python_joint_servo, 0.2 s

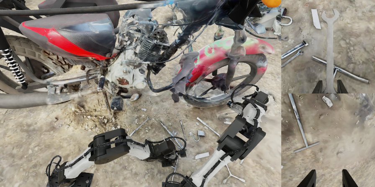R joints -40 124 106 -43 11 -83, 393 -646 302, 25 -46 -85, 59 -63 51, 35. L joints -70 135 79 11 8 11, 172 -253 147, 12 -69 -71, -99 -11 -5, 20. Camera -111 -57 1040, 64 4 -76, 10 -99 3
right.servo_j([-0.690, 2.157, 1.855, -0.755, 0.191, -1.455])
right.gripper.move(0.035)
left.servo_j([-1.220, 2.361, 1.374, 0.186, 0.131, 0.201])
left.gripper.move(0.020)

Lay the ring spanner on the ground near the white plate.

right.gripper.move(0.036)
left.servo_j([-1.253, 2.497, 1.549, 0.076, 0.202, 0.265])
left.gripper.move(0.000)
